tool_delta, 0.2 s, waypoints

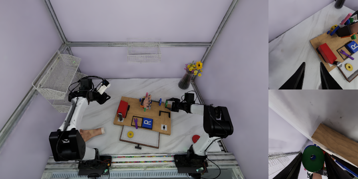R 281 816 519, -68 55 49, -17 53 -83, 54. L -181 665 485, 48 70 53, 75 -1 -66, 38. Camera 883, 1 77 63, 100 -1 0

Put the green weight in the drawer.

R462486456499498485494 L500500500500500500499
